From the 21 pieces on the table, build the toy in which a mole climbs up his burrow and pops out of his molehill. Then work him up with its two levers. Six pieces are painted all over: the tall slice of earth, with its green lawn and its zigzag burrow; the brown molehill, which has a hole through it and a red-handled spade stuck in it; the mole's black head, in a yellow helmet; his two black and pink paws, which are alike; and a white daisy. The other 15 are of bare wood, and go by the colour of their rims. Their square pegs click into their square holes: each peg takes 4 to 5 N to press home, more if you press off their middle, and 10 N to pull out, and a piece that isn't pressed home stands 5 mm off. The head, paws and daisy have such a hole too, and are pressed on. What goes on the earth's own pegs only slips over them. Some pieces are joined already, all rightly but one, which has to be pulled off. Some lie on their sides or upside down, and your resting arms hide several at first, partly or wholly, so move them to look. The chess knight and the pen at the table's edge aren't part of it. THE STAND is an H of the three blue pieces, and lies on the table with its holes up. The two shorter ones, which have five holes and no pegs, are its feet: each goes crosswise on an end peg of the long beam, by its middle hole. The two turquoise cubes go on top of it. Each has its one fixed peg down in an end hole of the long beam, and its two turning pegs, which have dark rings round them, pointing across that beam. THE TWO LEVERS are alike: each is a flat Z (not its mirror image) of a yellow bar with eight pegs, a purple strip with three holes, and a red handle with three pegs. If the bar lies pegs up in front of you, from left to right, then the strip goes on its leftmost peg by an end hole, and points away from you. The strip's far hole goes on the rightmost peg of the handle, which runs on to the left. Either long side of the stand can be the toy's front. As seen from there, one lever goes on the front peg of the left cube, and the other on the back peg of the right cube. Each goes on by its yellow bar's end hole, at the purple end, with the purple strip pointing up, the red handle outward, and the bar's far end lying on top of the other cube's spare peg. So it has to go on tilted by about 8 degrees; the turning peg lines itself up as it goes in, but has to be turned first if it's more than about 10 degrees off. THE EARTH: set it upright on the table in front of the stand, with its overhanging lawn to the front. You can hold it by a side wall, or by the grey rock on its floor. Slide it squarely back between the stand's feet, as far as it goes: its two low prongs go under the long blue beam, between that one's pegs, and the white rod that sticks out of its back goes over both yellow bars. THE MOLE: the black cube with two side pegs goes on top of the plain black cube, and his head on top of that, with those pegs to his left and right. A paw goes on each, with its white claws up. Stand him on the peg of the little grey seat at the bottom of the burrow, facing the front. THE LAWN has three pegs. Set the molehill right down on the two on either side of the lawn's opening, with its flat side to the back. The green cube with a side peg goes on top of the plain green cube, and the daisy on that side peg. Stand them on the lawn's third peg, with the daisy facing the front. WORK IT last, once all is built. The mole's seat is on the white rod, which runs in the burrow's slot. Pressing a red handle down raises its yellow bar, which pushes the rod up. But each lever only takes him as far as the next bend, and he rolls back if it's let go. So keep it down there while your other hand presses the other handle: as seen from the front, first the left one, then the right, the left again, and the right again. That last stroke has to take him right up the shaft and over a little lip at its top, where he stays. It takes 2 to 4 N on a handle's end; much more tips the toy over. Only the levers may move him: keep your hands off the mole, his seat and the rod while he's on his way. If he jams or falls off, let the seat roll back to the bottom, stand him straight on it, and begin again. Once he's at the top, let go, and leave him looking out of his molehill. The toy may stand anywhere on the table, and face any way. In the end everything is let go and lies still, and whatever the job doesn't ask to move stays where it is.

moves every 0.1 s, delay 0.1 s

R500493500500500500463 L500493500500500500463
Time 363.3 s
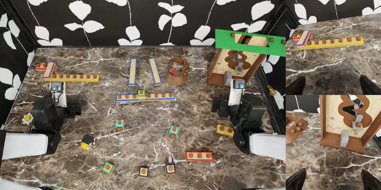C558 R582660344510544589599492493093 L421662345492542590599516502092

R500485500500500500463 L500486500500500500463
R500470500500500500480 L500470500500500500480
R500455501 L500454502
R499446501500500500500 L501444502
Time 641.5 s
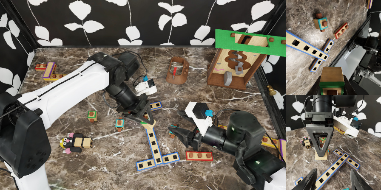C558 R521633305418525551554505584056 L504642306560570461562429466031

R496501503 L516483506493501487490
R497502501 L514485506493501488490
R497502501 L512486506494501489490
R497503500 L511487507495501489490
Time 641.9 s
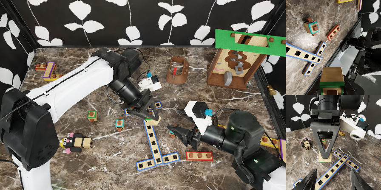C558 R520632306417524551553504584056 L507639308564563457556423469031

R498503500 L511488506495500490490
R498503500 L509489505495500491490
R498504501 L509489505495500491490
R498504501 L509490505496500491490
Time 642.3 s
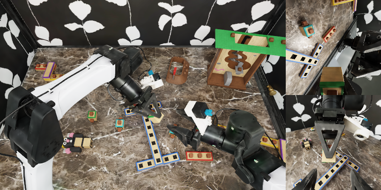C558 R520632306417524551553504585056 L509637309567560455552420471031

R498503501 L508491505496500492490
R498503500 L506492504497500493490
R498504500 L505492504497500493490
R498503500 L505493503498500494490
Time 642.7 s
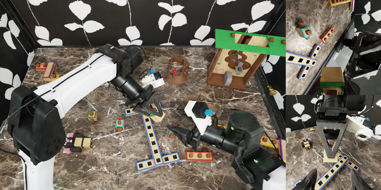C558 R520632306417524551553504585056 L510637310568558454551418473031

R498504500 L505493503498500494490
R498503500 L505494504498500494490
R498503500 L505494504498500494490
R499503501 L505494503498500494490
R499504501 L505494503498500494490
R499503501 L504494503498500494490
R499503501 L504494503498500494490
R499504501 L504494503498500494490
R498503501 L505494503498500494490
R498503500 L505494503498500494490
R499503501 L504495503498500495490
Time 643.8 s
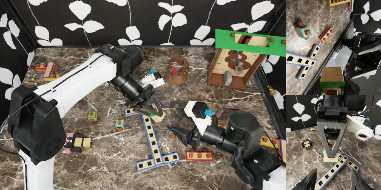C558 R520632306417524551553504585056 L510636310568557454550418473031

R499503501 L504495503499500495490
R499503501 L503495503499500495490
R499503501 L503495503499500496490
R499504501 L503496503499500496490
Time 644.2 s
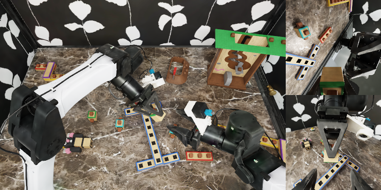C558 R520632306417524551553504585056 L511636310569556454549417474031

R499504500 L503496503499500496490
R499504499 L503496503499500496490
R499504499 L503496503499500496490
R499504499 L503496503499500496490
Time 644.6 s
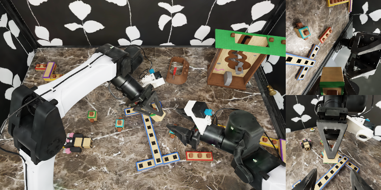C558 R520632306417523551553504585056 L511636310569556454549417473031

R500505499 L503496503499500496490
R500505499 L503496503499500496490
R500505499 L503497502499500497490
R499505499 L502498501
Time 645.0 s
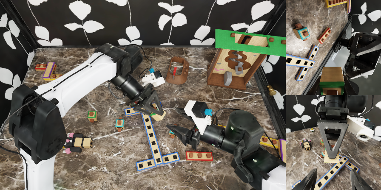C558 R520631306417523551553504585056 L511635311570554454548416474031

R500505499 L501498500
R500505499
R500505498
R500505498
R492509502
R485512506
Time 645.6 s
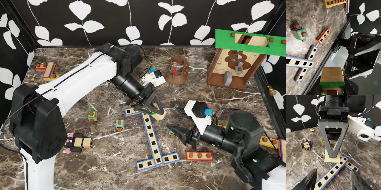C558 R519631306417522551553503585056 L511635311571553453547415474031

R486511505
R487509508500501501500
R489501510502502502500
R487499511503502503500
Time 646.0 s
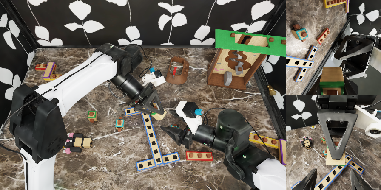C558 R515636307416525549551505586056 L511635311571553453547415474031

R489499510503502502500
R491494510503502503500
R492491509504502503500
R491491509503501503500
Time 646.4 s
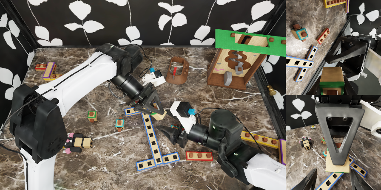C558 R512639309416525548551505586056 L511635311571553453547415474031

R490492509503501502500
R491492509502501502500
R492493508502501502500
R494493507502502502500
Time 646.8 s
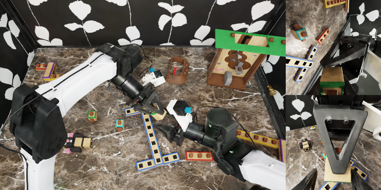C558 R509639310416524548551505586056 L511635311571553453547415474031

R496494506502501502500
R497493505502501502500
R498493504
R498493505
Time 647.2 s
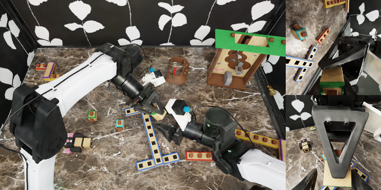C558 R509639311416524549551505586056 L511635311571553453547415474031

R498494504
R498494504
R498494504
R498494504
R498494504
R498494504
R498494504
R498494504
R498495504
R499497502
hold
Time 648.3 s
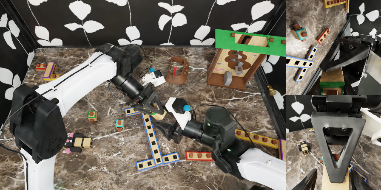C558 R508637311416522550552504586056 L511635311571553453547415474031

hold
hold
R499500500500500500460
R499500500500500500460
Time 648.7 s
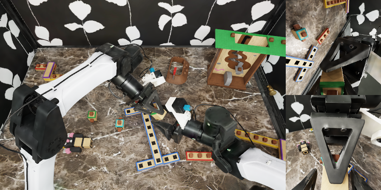C558 R508637312416522550552504585048 L511635311571553453547415474031

R500500500500500500462
R499500499500500500471
R499500499500500500471
R499500499500500500471
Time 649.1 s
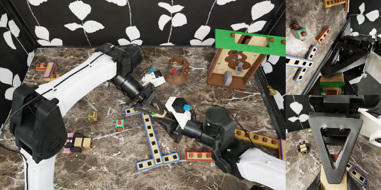C558 R508637312417522551553504585030 L511635311571553453547415475031

hold
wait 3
L501500501500500500519
L500500501500500500519
L500500501500500500517
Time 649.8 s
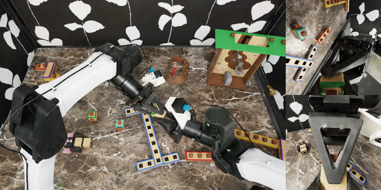C558 R508637312417522551553504585030 L511635311571553453546415474040

hold
R502500501 L494497503
R502500501 L488493507
R502500501 L476487512500499501500
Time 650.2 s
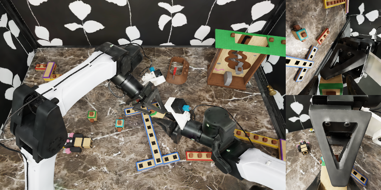C558 R508637311417522550552504585030 L511634312571553453546415474048

L467484514499499503500
L471487508498500504500
L467498503500498511500
L461509498501496518500
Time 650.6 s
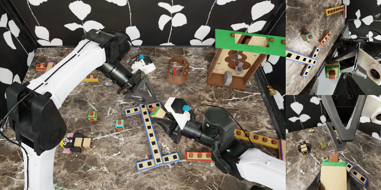C558 R508637311417522550552504585030 L503628319573553458546415473048

L455515498503493524500
L449514500505490526500
L448511501507489527500
L449512503509489527500
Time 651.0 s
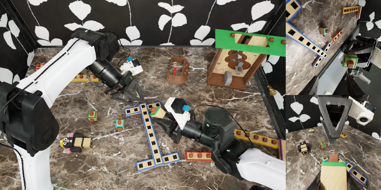C558 R508637311417522550552504585030 L492633321565566463562425476048

L450517506509489528500
L449521507509489528500
L448523508509488528500
L448523508510488528500
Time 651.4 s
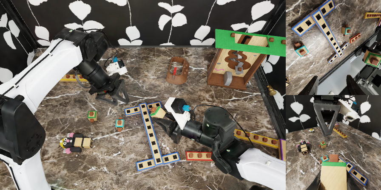C558 R508637311417522550552504585030 L479638323551582474580443479048

L461514506508491521500
L461514508509491521500
L459516509509490522500
L464513505507492519500
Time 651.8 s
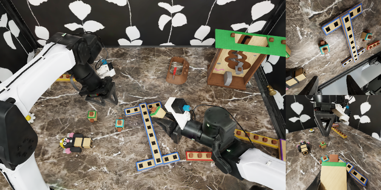C558 R508637311416522550552504585030 L468644325537591483590461483048

L461514506508491520500
L458516508509490522500
L463513505508491519500
L464512507508491519500
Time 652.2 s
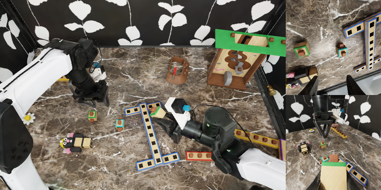C558 R508637311416522550552504585030 L459650327523597489597476489048

L466511507509492517500
L467511506508493517500
L472506504507494514500
L478505505507495511500
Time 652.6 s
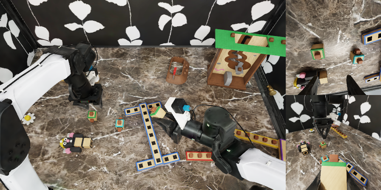C558 R508637311416522550552504585030 L452655328511599494599489494048

L482507502506496509500
L483508500505496509500
L485506501504497508500
L486504502505497507500
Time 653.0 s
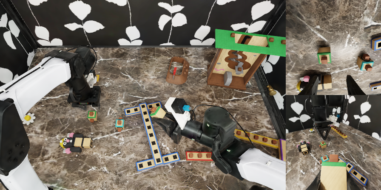C558 R508637311416522550552504585031 L449659329506600496600494496048

L487502501504497507500
L488504499503497506500
L489504499503497506500
L489505498502498506500
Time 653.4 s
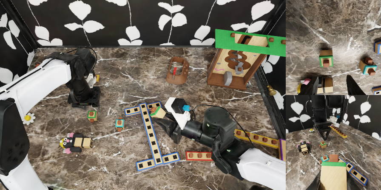C558 R508637311416522550552504585031 L449661330505600498600495497048

L489503497502498506500
L490501498502498505500
L490501497502498505500
L490500497501498505500
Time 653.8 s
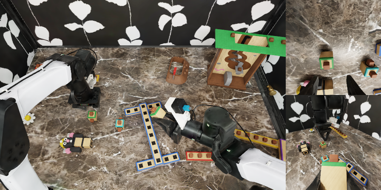C558 R508637311416522550552504585031 L449662330505600499600495497048

L490499496501498505500
L490499496501498505500
L490499496501498505500
L490499496501498505500
L490499496501498505500
L490499496501498505500
L491498497501498505500
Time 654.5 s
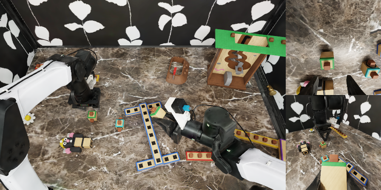C558 R508637311416522550552504585031 L448663330504600499600496498048

L494496499502499503500
L496496500
L497497499
L498498500
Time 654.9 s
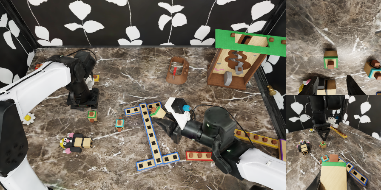C558 R508637311416522550552504585031 L446662329501600500600499499048

L499498500
L499498500
L499498500
L499498500
L499498500
L499498500
L499498500
hold
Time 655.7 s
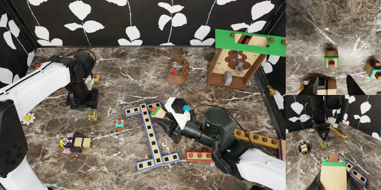C558 R508637311416522550552504585031 L446662329501600500600499499048

hold
hold
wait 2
L500507500500500500508
L499514500500500501508
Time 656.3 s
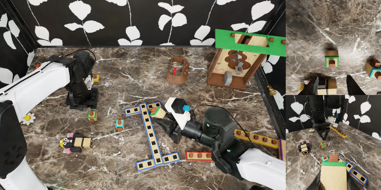C558 R508637311416522550552504585031 L446662329501600501600499499050

L499522500500499501505
L499524501
L500521503
L500520504
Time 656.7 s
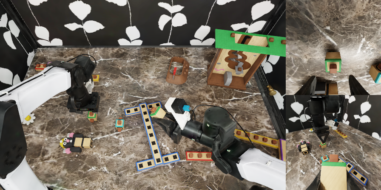C558 R508637311416522550552504585031 L445667328500600501600500499056

L501520504
L500521502
L500520501
L500519501
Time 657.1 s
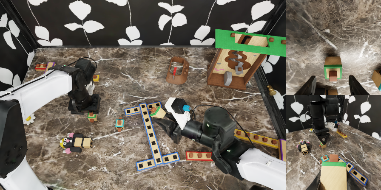C558 R508637311416522550552504585031 L445670329500600503600500499056

L500518501
L500519500497499501500
L500518500497499501500
L500517499497499501500
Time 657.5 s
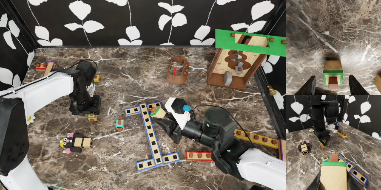C558 R508637311416522550552504585031 L445673329500600503600500499056

L500514499497499500500
L500512498497500500500
L500511498497500500500
L500511498497500501500
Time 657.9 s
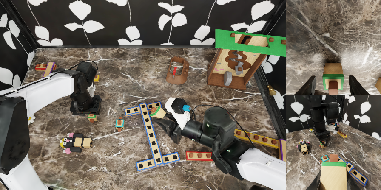C558 R508637311416522550552504585031 L445674330500600503600500500056

L500511497496500501500
L500510497496500501500
L500510497496500500500
L500510498497500500500
L500510498497500500500
L501510497497500500500
L501510497497500500500
L501510497496500501500
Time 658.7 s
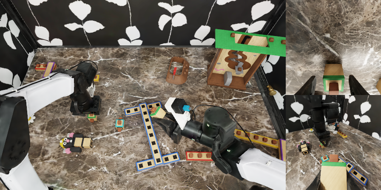C558 R508637311416522550552504585031 L445674330500600503600500500056

L501509497496500501500
L501509498497500500500
L501509498497500500500
L501508498497500500500
L501509498497500500500
L501509498497500500500
L501508498497500500500
L501508498497500500500
L501508498497500500500
L501509498497500500500
L501510497497500500500
L502511497497500500500
L502509497
L502509497
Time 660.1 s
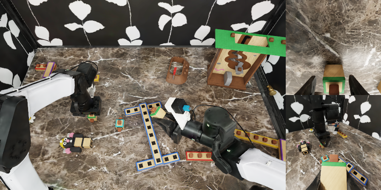C558 R508637311416522550552504585031 L445675330500600503600500500056

L501508497
L502508497
L502508497
L502508497
L502508497
L501508497
L501507497
L502503498
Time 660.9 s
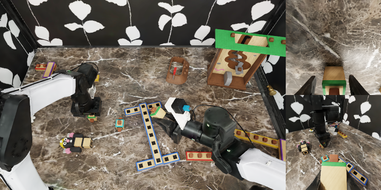C558 R508637311416522550552504585031 L445677329500600501600500500056

L502501499
L502501500
L502501500
L502501500
L502501500
L502501500
L502501500
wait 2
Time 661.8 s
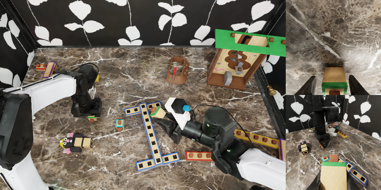C558 R508637311416522550552504585031 L445677329499600500600501500056

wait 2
L501498501
L501496502499501500500
L501496501
L501496501
L501496500
L500497499
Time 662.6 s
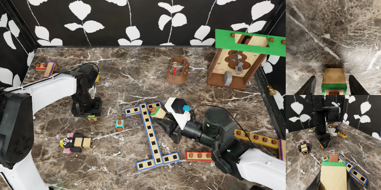C558 R508637311416522550552504585031 L445677329499600500600501500056

L500497500
L500497500
L501497500
L501497500
L501496500
L500496500
L500496500
L500496500
L500496500
L500496500
L501497500
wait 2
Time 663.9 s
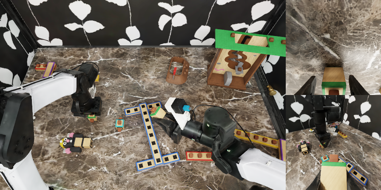C558 R508637311416522550552504585031 L445677329499600500600501500056

hold
hold
hold
R504500497501497499490 L500500500501500500460
R509500494501495497490 L500500500501500500460
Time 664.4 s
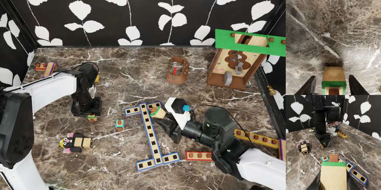C558 R508637311416522550552504585031 L445677329499600499600501500047

R515506488503491494490 L500500500501500500462
R517512481503487491490 L499500500501500500470
R517528476503482488490 L499500500501500500470
R516538473502479487490 L499500500501500500470
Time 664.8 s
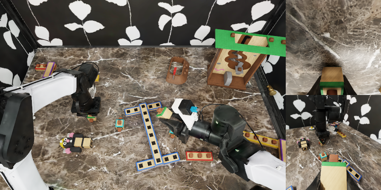C558 R514637310415524547548497588031 L445677329499600499600501500031

R509534476501482490490
R507536475501482490490 L500493500
R506539476502481490490 L500485500
R507537480501484491490 L500483500
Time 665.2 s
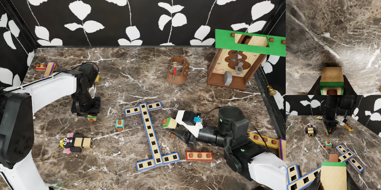C558 R518646305412532536535490593030 L445677329499600499600501500031

R508540478501483491490 L505471497502500497490
R509540476503481491490 L511459495503500494490
R507531479502484493490 L511463495503500495490
R497521481501487495490 L521470489504501490490
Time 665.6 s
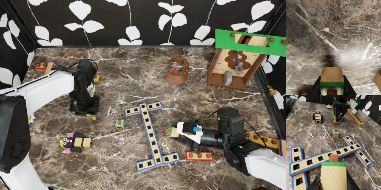C558 R522657302412540526521484596030 L446671328501600500600499500031

R487510483501489497490 L531480481504501486490
R484507486499491498490 L532486477503500485490
R483505490498494498490 L536487477504500483490
R484501497498498499490 L539486480505499481490
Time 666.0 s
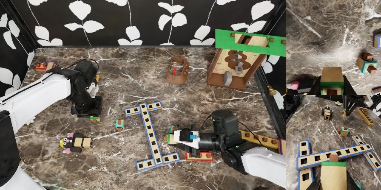C558 R520660297411543518511482598030 L453665322512599502599488497031

R485497502 L539487481505499481490
R488496505 L542485481506499481490
R490496506 L543484482506498480490
R491496506 L542484483506498480490
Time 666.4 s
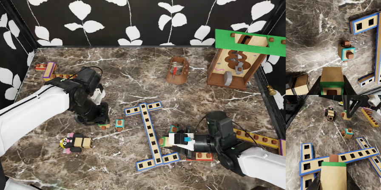C558 R516660296411544516509482598031 L464662314528596505596473495031

R493497505 L542484483506498479490
R494497505 L544483483507498478490
R495497505 L541483485506498479490
R496498504 L543482485507498478490
